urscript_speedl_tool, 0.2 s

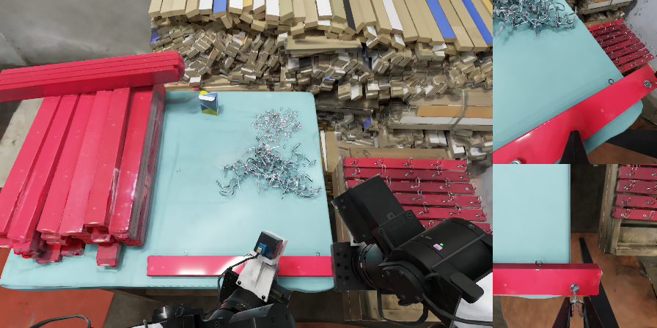R 174 519 89, 0 99 16, 100 0 0, 14. L 46 539 81, 48 65 59, 85 -18 -50, 0. Camera 569, 0 88 48, 100 0 0

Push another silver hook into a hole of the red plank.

speedl(in_tool([0.003, -0.001, -0.050, 0.00, 0.04, 0.00]), a=5) # right
rq_move(164) # right
speedl(in_tool([0.066, -0.018, -0.090, 0.01, -0.15, 0.11]), a=5) # left
rq_move(220) # left
